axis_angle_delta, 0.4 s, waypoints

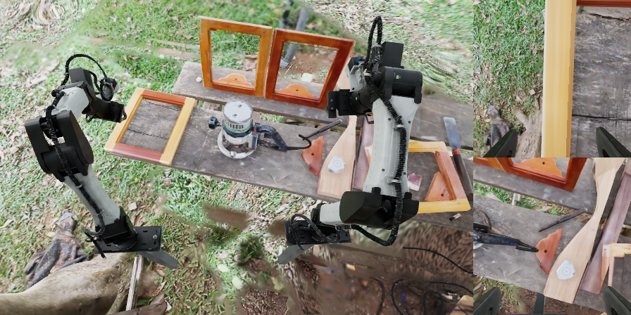R 273 -356 302, 47 -1 -88, 1 -100 1, 94. L 444 398 78, 39 -9 -92, -23 -97 0, 71. Camera -187 -27 898, 47 -3 -88, -4 -100 1

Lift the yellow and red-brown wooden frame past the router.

left position: 1.3 -0.5 0.3; rotation: -0.35 -0.86 -0.37 3.1; gripper: 7.0
